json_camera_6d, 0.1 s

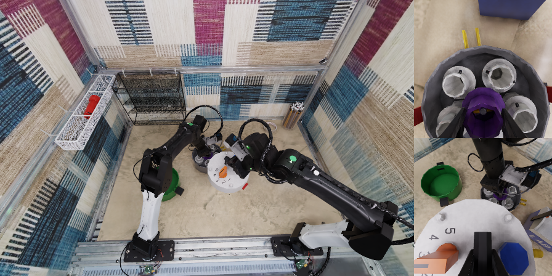R 96 94 703, -52 8 85, 67 -57 47, 18. L 2 75 964, 39 46 80, 30 76 -58, 43. Camera 882, -1 -63 -78
{"right": {"position": [0.096, 0.094, 0.703], "rotation": [-0.526, -0.816, -0.240, 0.674, -0.572, 0.467], "gripper": 0.018}, "left": {"position": [0.002, 0.075, 0.964], "rotation": [0.874, -0.460, -0.160, 0.296, 0.762, -0.575], "gripper": 0.043}}

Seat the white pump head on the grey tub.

{"right": {"position": [0.096, 0.094, 0.703], "rotation": [-0.526, -0.816, -0.240, 0.674, -0.572, 0.467], "gripper": 0.004}, "left": {"position": [-0.008, 0.083, 0.961], "rotation": [0.890, -0.440, -0.122, 0.288, 0.746, -0.600], "gripper": 0.026}}
